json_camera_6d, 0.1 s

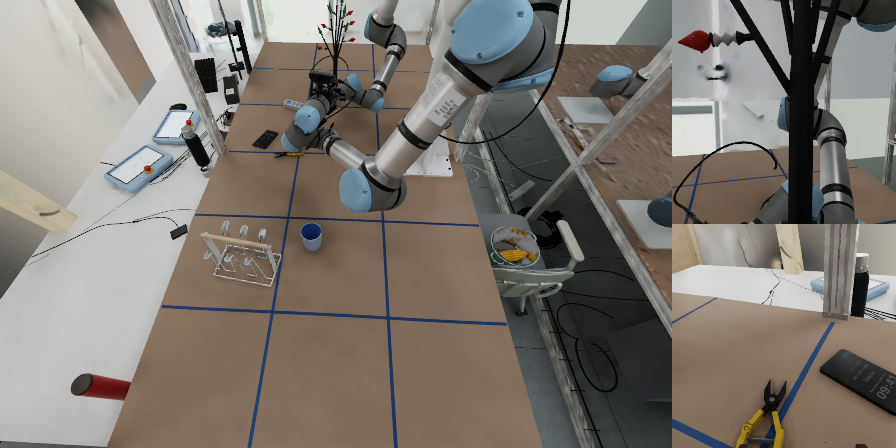R -151 -479 1414, -78 58 22, -38 -72 58, 72. L -6 -539 1143, 30 -68 67, 95 24 -17, 15. Camera 1006, 0 -57 -82
{"right": {"position": [-0.151, -0.479, 1.414], "rotation": [-0.493, -0.371, -0.787, -0.379, -0.723, 0.578], "gripper": 0.072}, "left": {"position": [-0.006, -0.539, 1.143], "rotation": [0.046, -0.693, -0.720, 0.954, 0.244, -0.173], "gripper": 0.015}}

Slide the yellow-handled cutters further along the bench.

{"right": {"position": [-0.174, -0.406, 1.434], "rotation": [-0.585, -0.340, -0.737, -0.246, -0.791, 0.560], "gripper": 0.073}, "left": {"position": [-0.006, -0.539, 1.143], "rotation": [0.045, -0.693, -0.720, 0.954, 0.243, -0.174], "gripper": 0.000}}
